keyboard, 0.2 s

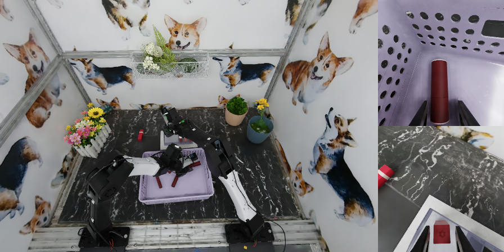R -117 810 654, -39 74 55, 81 -1 58, 32. L 6 869 441, 64 71 29, 31 11 -94, 36. Camera 889, 0 77 64, 100 0 0

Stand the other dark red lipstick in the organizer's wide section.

R> x1 L> f1 x1
